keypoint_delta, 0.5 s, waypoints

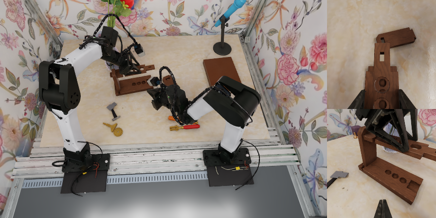R -76 725 483, -74 28 61, 64 0 77, 0. L -132 691 594, 67 72 15, 20 2 -98, 46. Camera 829, -1 88 47, 100 1 0

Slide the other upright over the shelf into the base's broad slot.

R500499500500502500500502500 L499502501496500506502501487
